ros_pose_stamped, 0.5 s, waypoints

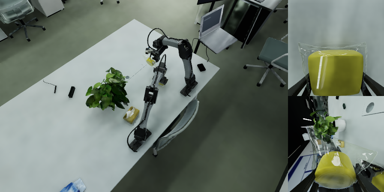R 359 -187 213, -3 96 -27, 2 -27 -96, 65. L 236 -199 21, 5 -28 -96, -98 -21 1, 92. Camera -266 579 1314, 34 -37 -86, -74 -68 0
right_pose: {position: {x: 0.3593, y: -0.1874, z: 0.2126}, orientation: {x: -0.796, y: -0.014, z: 0.006, w: 0.605}}
right_gripper: {position: 0.0650}
left_pose: {position: {x: 0.2361, y: -0.1989, z: 0.0215}, orientation: {x: 0.770, y: -0.621, z: 0.108, w: 0.092}}
left_gripper: {position: 0.0917}

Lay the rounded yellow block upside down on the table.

right_pose: {position: {x: 0.3593, y: -0.1874, z: 0.2126}, orientation: {x: -0.796, y: -0.014, z: 0.005, w: 0.605}}
right_gripper: {position: 0.0581}
left_pose: {position: {x: 0.2349, y: -0.1859, z: 0.1028}, orientation: {x: 0.760, y: -0.620, z: 0.151, w: 0.121}}
left_gripper: {position: 0.0932}
